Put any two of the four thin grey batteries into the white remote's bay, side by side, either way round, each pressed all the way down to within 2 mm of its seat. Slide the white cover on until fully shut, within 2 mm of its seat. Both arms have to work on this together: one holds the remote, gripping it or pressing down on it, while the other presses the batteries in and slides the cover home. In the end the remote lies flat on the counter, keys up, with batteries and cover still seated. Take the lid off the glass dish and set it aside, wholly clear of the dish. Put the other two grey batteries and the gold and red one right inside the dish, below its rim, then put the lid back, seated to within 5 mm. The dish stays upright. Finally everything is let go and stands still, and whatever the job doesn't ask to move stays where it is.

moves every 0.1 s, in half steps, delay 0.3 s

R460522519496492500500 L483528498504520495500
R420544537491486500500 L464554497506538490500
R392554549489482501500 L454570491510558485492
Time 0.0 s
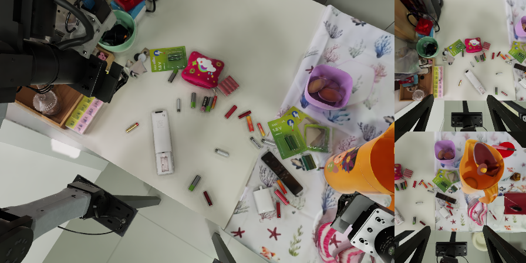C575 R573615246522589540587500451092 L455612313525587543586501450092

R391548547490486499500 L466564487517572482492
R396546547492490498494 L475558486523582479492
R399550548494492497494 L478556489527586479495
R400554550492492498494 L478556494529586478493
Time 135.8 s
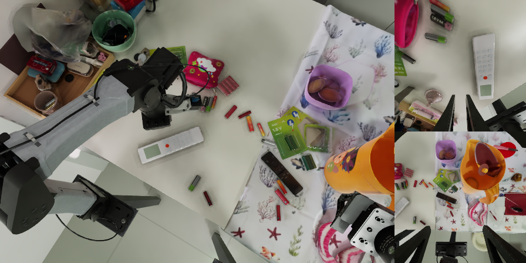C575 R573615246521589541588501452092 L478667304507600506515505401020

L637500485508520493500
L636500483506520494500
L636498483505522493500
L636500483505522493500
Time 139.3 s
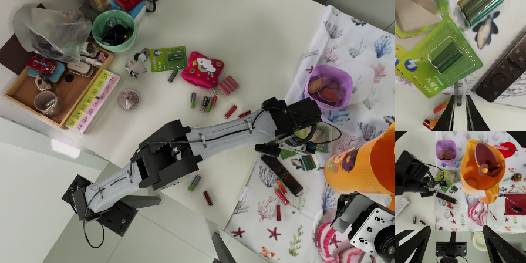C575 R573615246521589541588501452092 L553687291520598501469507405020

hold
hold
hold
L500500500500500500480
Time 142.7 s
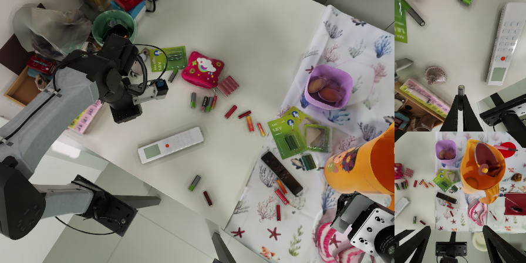C575 R573615246521589541588501452092 L452666309506600503538501408009

L368472528506484499492
L367474536504484500492
L366474534504484500492
L365474532503482501492
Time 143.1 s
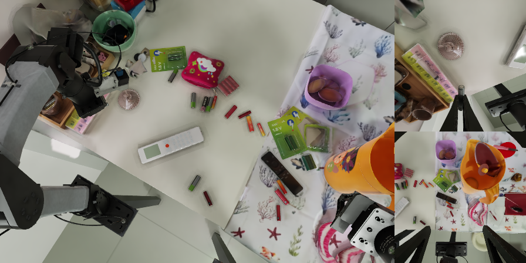C575 R573615246521589541588501452092 L429665312506600502552499415009

L362474531503480501492
L363478533504480503492
L362482531504478503492
L402518521504486503492
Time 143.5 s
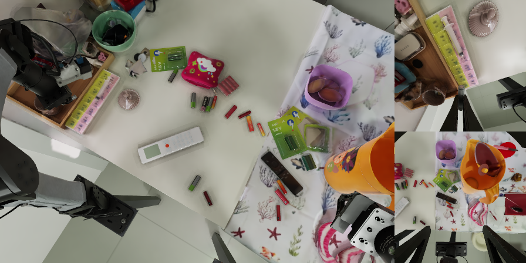C575 R573615246521589541588501452092 L404664317506600501565497424009

L439554513504494503492
L475544504
L493522490
L492498493
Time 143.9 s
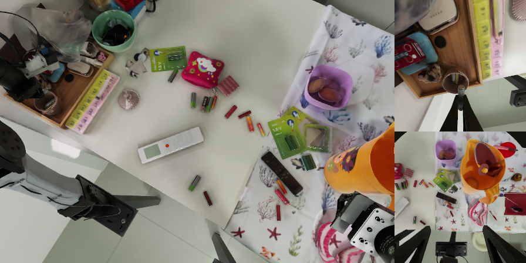C575 R573615246521589541588501452092 L386668322505600503572498431009

L489492497
L489492497
L489492497
L491492496
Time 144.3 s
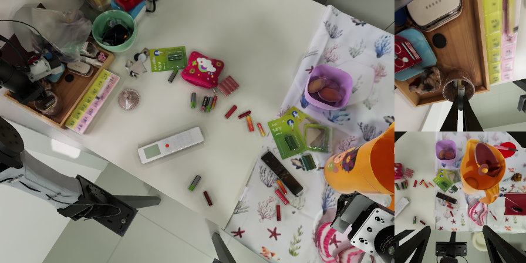C575 R573615246521589541588501452092 L387672321507600501571496430009

L495492498
L496492500
L498492501
L498492501
L498492501
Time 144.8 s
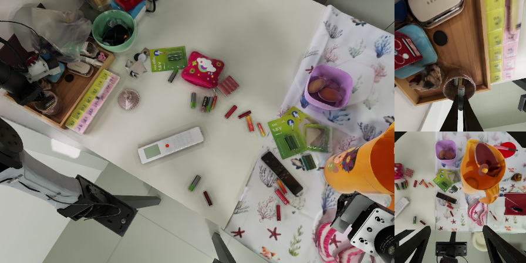C575 R573615246521589541588501452092 L386672320507600501572496431009

L498492501
L498492501
L498492501
L499492503
L499494503
L498496501
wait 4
L498514501
L496530502
L497540499
L505548488
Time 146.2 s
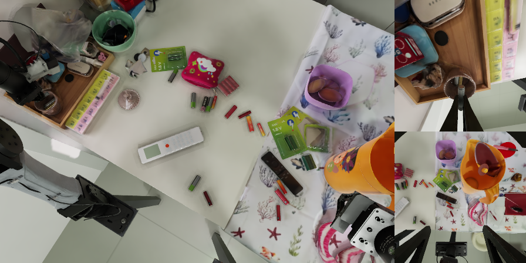C575 R573615246521589541588501452092 L385672321506600502572497431009

L508552485494500497492
L509552486494500497492
L509544486493500495514
L507534487491500496508
